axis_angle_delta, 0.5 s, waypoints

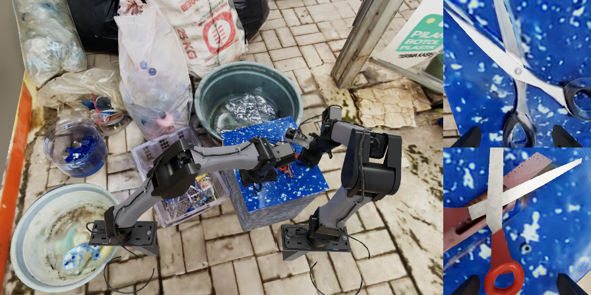R 297 -305 15, 17 25 -95, 88 -48 2, 72. L 195 -126 24, 12 -2 -99, 22 -98 5, 68. Camera -167 -28 908, 48 3 -88, 3 -100 -2

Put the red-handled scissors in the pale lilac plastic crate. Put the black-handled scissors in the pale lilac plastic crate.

right position: -0.6 1.0 -1.2; rotation: 0.68 0.63 0.37 2.8; gripper: 7.1
left position: -0.8 0.4 -1.9; rotation: 0.83 0.52 0.18 2.6; gripper: 6.8
